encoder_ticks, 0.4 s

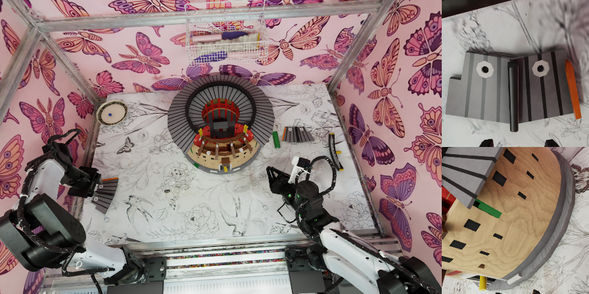R joints 22 61 8 33 -2 47, 287 -180 122, 86 38 -35, 3 -71 -70, 19. L joints 30 104 73 -60 1 -47, 278 460 74, 1 -3 -100, 98 -22 1, 34. Camera 25 7 869, 44 -2 -90, -6 -100 -1
2302,2737,2135,2429,2031,2587,19,2387,3234,2880,1371,2057,1513,34

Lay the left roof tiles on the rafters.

2302,2737,2135,2429,2031,2587,20,2386,3241,2868,1388,2054,1513,33
